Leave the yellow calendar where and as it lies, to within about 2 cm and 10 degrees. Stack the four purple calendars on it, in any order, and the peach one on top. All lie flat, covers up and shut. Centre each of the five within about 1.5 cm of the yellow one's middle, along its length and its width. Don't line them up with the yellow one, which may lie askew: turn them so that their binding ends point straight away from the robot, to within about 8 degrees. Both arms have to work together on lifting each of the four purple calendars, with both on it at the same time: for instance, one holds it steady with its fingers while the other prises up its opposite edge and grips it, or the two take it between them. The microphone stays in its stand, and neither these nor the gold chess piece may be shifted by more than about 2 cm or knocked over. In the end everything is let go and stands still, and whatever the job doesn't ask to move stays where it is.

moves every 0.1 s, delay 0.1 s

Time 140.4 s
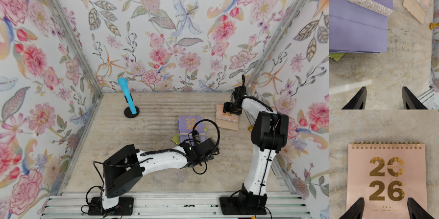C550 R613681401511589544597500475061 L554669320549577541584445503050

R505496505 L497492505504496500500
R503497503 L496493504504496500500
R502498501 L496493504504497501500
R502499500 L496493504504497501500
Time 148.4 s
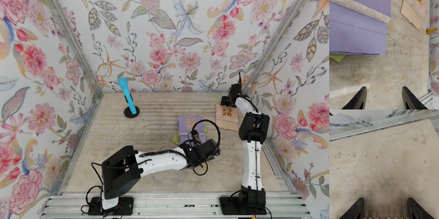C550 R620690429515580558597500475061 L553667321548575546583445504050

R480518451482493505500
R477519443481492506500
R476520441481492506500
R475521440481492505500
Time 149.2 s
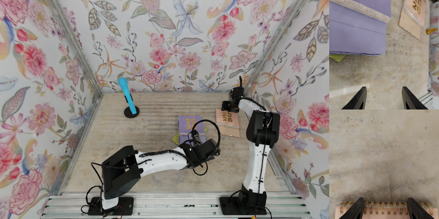C550 R615688413510585552598501479061 L553667321548575546583445504050

R480526462484493504500
R481527464484494504500
R481527464484494504500
R482527464484494504500
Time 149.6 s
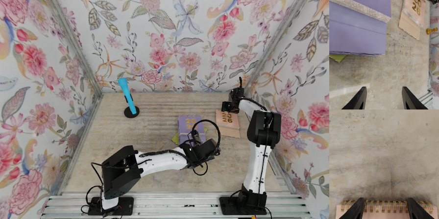C550 R614688411510585552598501480061 L553667321548575546583445504050

R482527465484494504500
R482527465484494504500
R482527465483494504500
R487509479491495502500
R492491493498495500500
R494493497498496500500
R497495501497496499500
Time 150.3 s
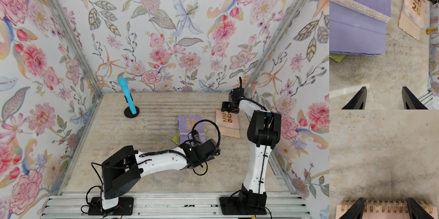C550 R614688411510585551598501480061 L553667321548575546583445504050

R498496503494497499500
R500497506493498499500
R500503503490498500500
R501508499488499499500
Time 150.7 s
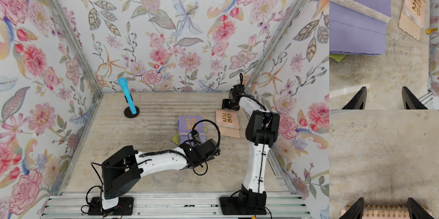C550 R615685415510586550598500480061 L553667321548575546583445504050

R499512497488500501500
R498514495489501503500
R496512491491500503500
R496509489493500503500
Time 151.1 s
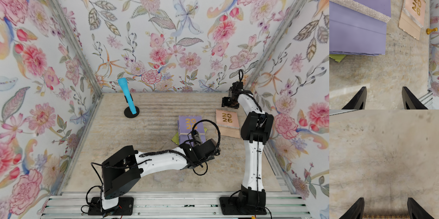C550 R616686418510589544598499480061 L553667321548575546583445504050

R496505490495500502500
R496502494497500502500
R497501496
R497501497
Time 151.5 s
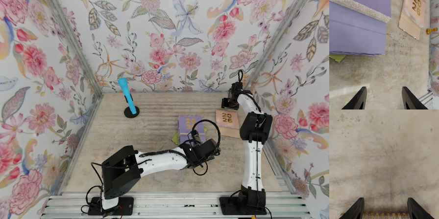C550 R615688416509591540598499479061 L553667321548575546583445504050

R497501498
R498501499
hold
hold
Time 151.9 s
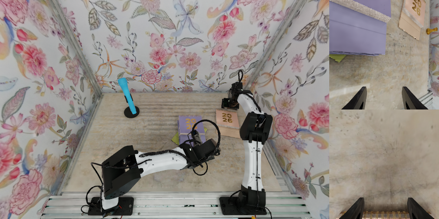C550 R615688416509591539598499479061 L553667321548575546583445504050

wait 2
R499504501
R500510502501500500500
R500514501
R499519500
R499521495498500500500
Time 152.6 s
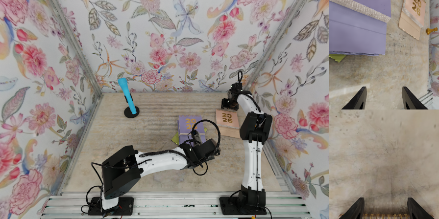C550 R615690416509592539598500479061 L553667321548575546583445504050

R499520494497500500500
R497516488495499501500
R496513483493499501500
R490524466486498503500
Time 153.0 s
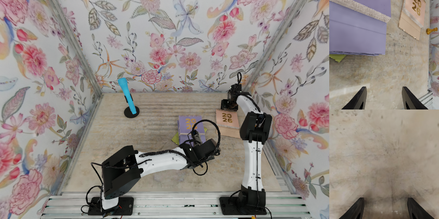C550 R615691416509591541598500479061 L553667321548575546583445504050

R483535449478496506500
R478532437474495507500
R474528427471494509500
R472524423471494508500
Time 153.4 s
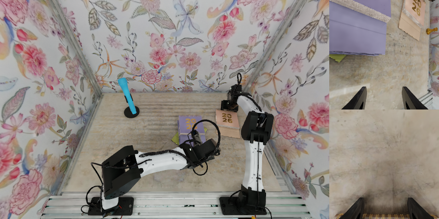C550 R614691413507592539598501480061 L553667321548575546583445504050

R472520421471494507500
R473520423474493506500
R474519425476493505500
R476517425478492504500
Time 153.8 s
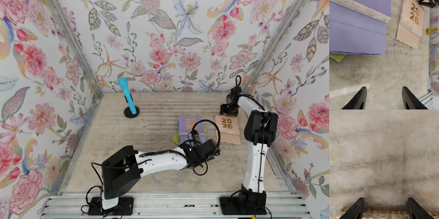C550 R609691401502596528599503484061 L553667321548575546583445504050

R477517424479492504500
R477516423481492503500
R477516422482492503500
R478515423483492503500
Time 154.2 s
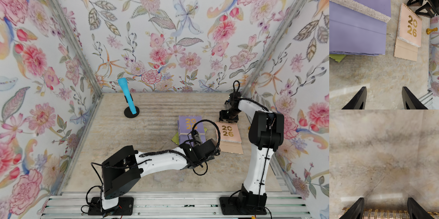C550 R604692386499598520599503489061 L553667321548575546583445504050

R479514425484492503500
R480514426485493503500
R481514425485493502500
R481514426486493502500
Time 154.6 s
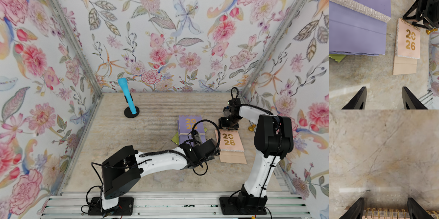C550 R599692370498599515600503495061 L553667321548575546583445504050

R482514428486493502500
R484514431486494503500
R485514432486495503500
R487513435486495502500
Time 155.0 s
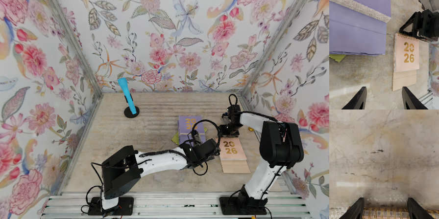C550 R595692359497599513600503500061 L553667321548575546583445504050

R500500500500500500500
R500500500
R502501512
hold
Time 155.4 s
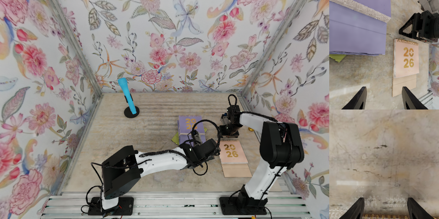C550 R594692359497599513600503501061 L553667321548575546583445504050

R501501495
R501501494
R504477491499499502494 L509494503502500498500
R507453490499498504494 L517489506503500495500
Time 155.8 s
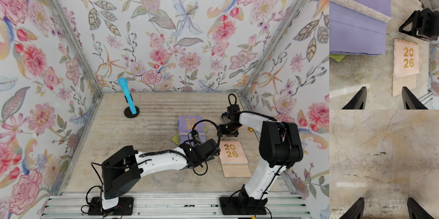C550 R594692359497599514600503500060 L553667321548575546583445504050

R516443483500498507500 L526494509505500495500
R523439479501498509500 L533501511506501496500
R525462462499497513500 L538510512507500498500
R522484449495496516500 L540514514508500499500
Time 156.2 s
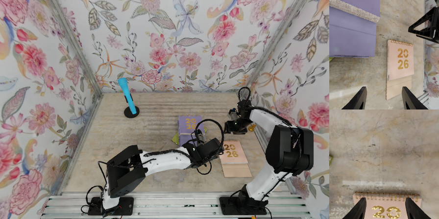C550 R601678356491599515600509497055 L560667322550573547582442503050

R517496445497495519505 L542510515510499499500
R513498447500494520505 L542506515510499498500
R510498458508494519500 L539504514510498499500
R508499467513495517500 L535505513510498500500
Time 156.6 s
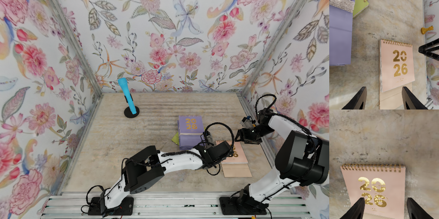C550 R611678340475596511596526493060 L572673324550571550582443500050

R503504473515495515500 L530509512509498499500
R501506479515495512500 L526513510509498499500
R498504488513495508500 L516518508506498500500
R497501494511495505500 L509518506505498501500
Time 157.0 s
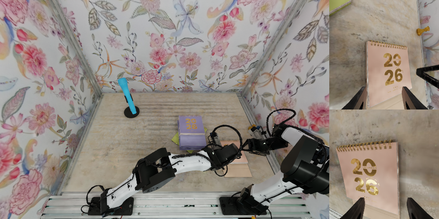C550 R615682329461590518591541493060 L581677326550567555581442497050

R497496500509495502500 L505510506504498500500
R496495502507496501500 L505502506504498499500
R496494502506497501500 L505499505504498499500
R496495500505498501500 L505499505503499499500
